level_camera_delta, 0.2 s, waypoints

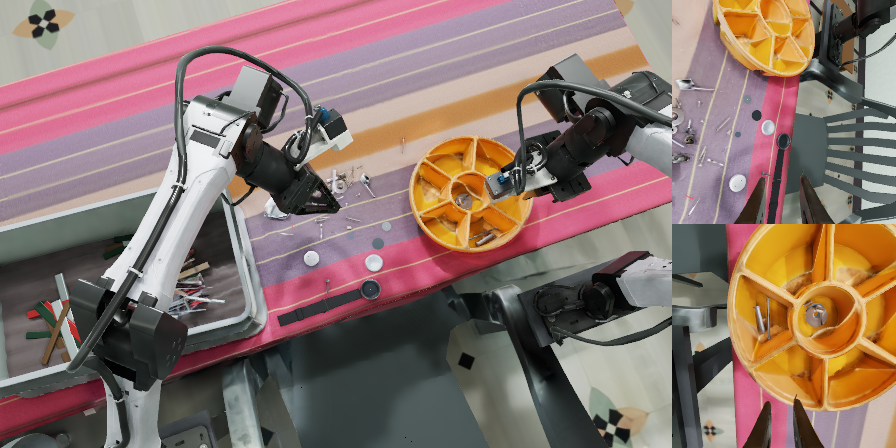R 301 784 260, -20 97 -12, -37 4 93, 14. L -12 740 227, 71 67 -21, 38 -62 -69, 23. Camera 908, 0 97 25, 100 0 0

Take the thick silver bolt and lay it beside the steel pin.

R498494498502498503499 L500500500499500501499
